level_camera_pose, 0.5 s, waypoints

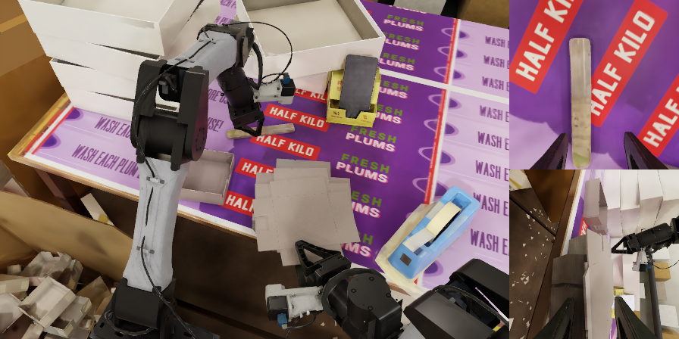R 82 686 314, -50 26 83, 0 -95 31, 40. L -1 710 647, 31 95 3, 16 -2 -99, 53. Camera 764, 0 81 59, 100 0 0
R521672329450526583500405531040 L500678412531595503516498401053

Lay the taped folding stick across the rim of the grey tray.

R520672329450527583500405531039 L503678417533594508514503401054
